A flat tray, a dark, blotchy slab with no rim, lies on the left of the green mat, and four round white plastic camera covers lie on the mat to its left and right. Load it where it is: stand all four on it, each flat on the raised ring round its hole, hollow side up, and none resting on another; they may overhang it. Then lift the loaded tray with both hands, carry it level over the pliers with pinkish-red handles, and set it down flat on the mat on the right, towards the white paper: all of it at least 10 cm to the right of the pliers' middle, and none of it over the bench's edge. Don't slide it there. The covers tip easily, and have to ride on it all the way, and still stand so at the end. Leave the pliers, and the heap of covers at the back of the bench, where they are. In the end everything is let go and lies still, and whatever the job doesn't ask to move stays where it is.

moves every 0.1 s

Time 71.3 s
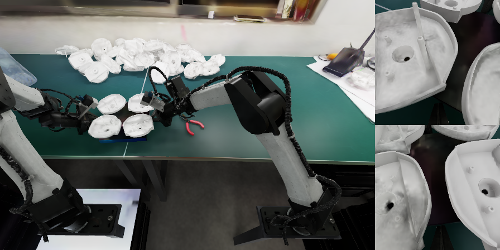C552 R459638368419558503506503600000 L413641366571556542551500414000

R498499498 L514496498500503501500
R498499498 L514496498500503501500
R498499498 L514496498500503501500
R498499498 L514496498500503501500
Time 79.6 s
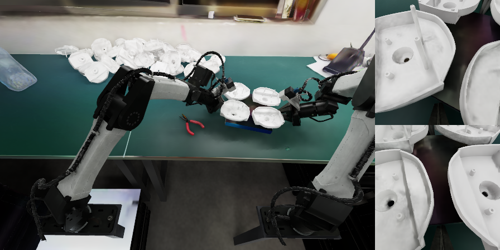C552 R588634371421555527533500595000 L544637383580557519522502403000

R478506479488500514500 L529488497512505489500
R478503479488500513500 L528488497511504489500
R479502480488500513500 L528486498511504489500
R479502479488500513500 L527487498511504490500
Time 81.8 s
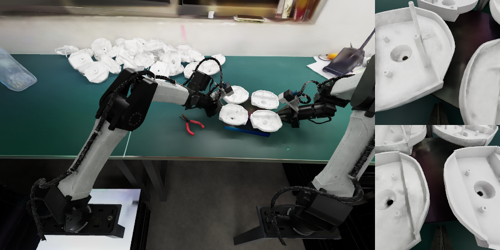C552 R590637372422555529534498594000 L543641383581556518521500402000

R524476475492514507500 L467459525510497496500
R527472473493516506500 L462456515509497497500
R517474477493512506500 L471459512509498497500
R513474480494511506500 L479458508509499497500
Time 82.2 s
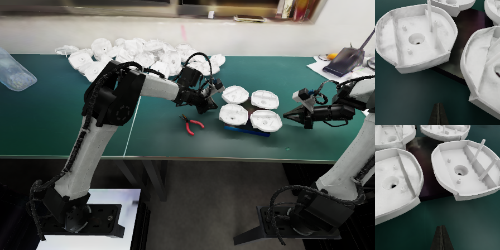C552 R601631369427555539545496589000 L534637383581556517521499402000

R509477481494510506500 L482461507508499498500
R509477481494510506500 L479467504505499500500
R508478482494509506500 L480468508506498500500
R509474483495511505540 L480463508506498500540
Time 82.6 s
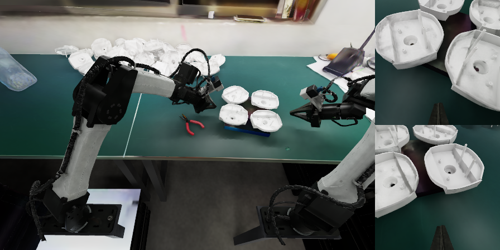C552 R605627369430556545551494586007 L530632378581558513519496402008

R509470484495511504540 L480460505505498500540
R505474485495509505540 L484464508506498499540
R501483485494507506540 L488469513507497498540
R497493484493505507540 L490478516508497499540
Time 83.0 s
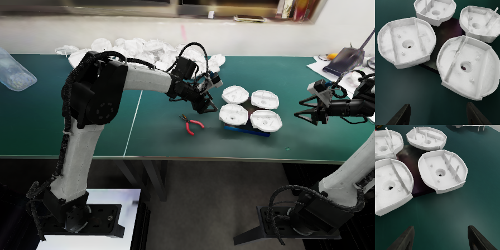C552 R609621369434556551556491583073 L528627375581558511518494402074

R495496484492504507528 L490484518507496499527
R495496484492504507512 L490483518508496499512
R494496484493503507500 L491482519509496498500
R494496484493503507500 L492482518508496498500
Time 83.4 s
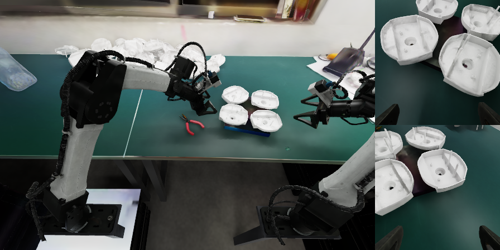C552 R609621368435556551558493581092 L526626377580559512519494402093

R493496487494502506500 L496484515508497498500
R493496490495501505500 L500488511507498499500
R494498494496500504500 L502493507505499500500
R496499496498500503500 L502498505503499500500
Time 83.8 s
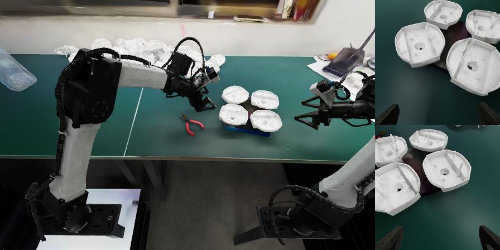C552 R608620365433556550559499581092 L525623379581557516520499402093

R497500498 L502498503
L502498502
L502499501
hold
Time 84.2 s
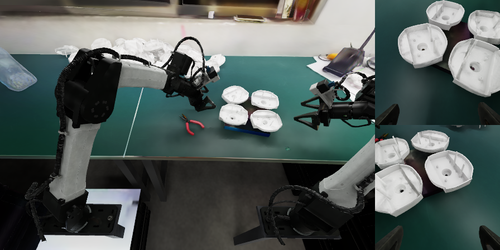C552 R607620365433555549559500581092 L526623380580557517521500402093

hold
hold
hold
hold
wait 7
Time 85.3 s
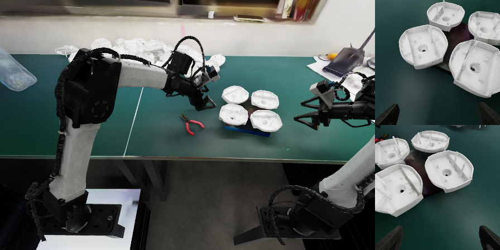C552 R607620365432555549559500581092 L526622381581556518521501402093

hold
hold
hold
hold
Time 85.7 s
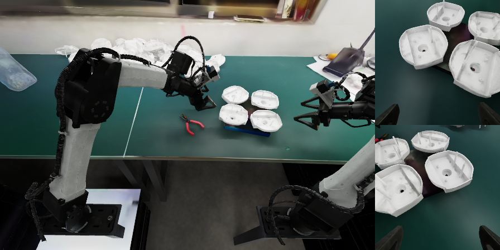C552 R607620365432555549559500581092 L526622381581556518521501402093

done
